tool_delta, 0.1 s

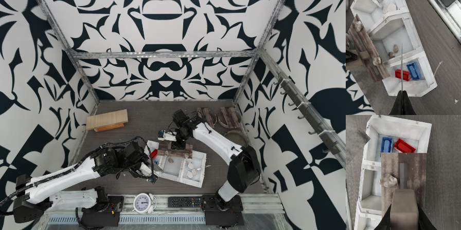R 0 727 372, -40 92 4, 10 0 99, 28. L -120 707 261, 42 86 28, -55 49 -68, 2. Camera 897, 0 78 63, 100 0 0

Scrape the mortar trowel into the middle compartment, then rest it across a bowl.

R507509503497499502472 L498470492520490513498
